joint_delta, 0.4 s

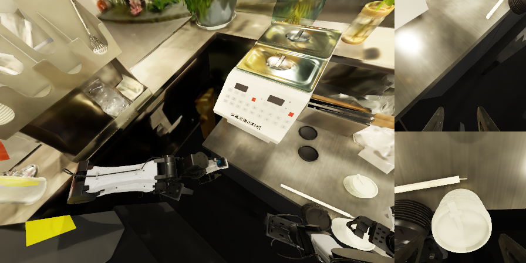R joints -70 71 47 -62 -3 -51, 77 -492 94, 8 -3 -100, -33 -94 0, 94. L joints -61 58 32 -20 3 3, 141 49 129, 30 -62 -72, -90 -44 0, 42. Camera 34 15 729, 40 27 -88, 30 -94 -15

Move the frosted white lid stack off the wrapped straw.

R497508473534500496501 L500500500500500500501
